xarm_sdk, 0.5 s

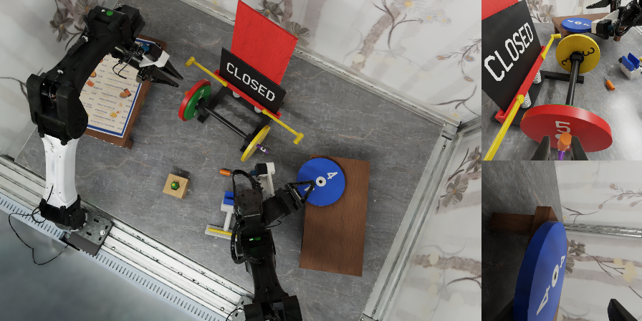R 357 -219 119, 84 -49 -24, 22 -11 97, 74. L 452 208 156, 1 -94 -34, -100 -2 2, 20. Camera 203 -118 1022, 16 9 -98, 46 -89 -1
right.set_servo_cartesian([356.7, -218.7, 119.4, 104.1, 0.9, 60.0])
right.set_gripper_position(667)
left.set_servo_cartesian([452.4, 208.2, 156.0, 176.8, -70.1, -85.8])
left.set_gripper_position(175)

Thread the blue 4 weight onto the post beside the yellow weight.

right.set_servo_cartesian([357.1, -218.1, 119.4, 104.2, 0.5, 60.1])
right.set_gripper_position(0)
left.set_gripper_position(180)
